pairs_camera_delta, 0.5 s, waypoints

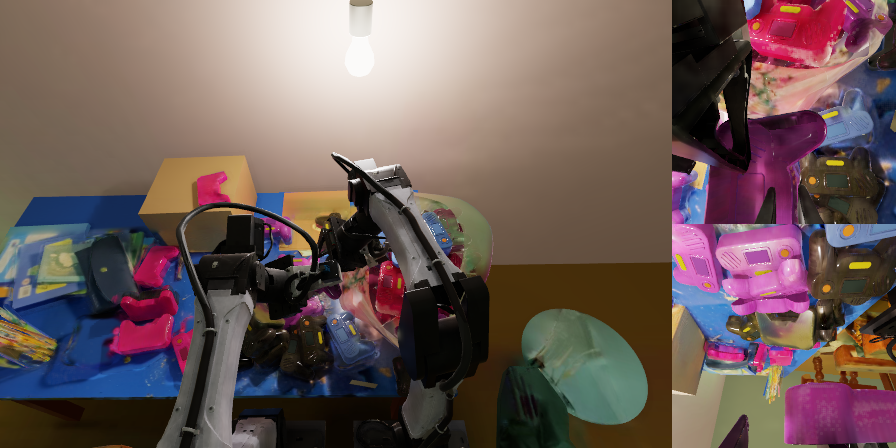R -30 80 723, -60 58 55, 22 78 -59, 39. L -48 126 686, 55 22 80, 19 91 -37, 12. Camera 817, -3 -64 -77

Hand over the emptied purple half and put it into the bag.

R: position x=+0 y=-1 z=+0 rotation rx=+0.2 ry=-0.2 rz=+0.0 grip=-39 | L: position x=+0 y=+0 z=+0 grip=-12
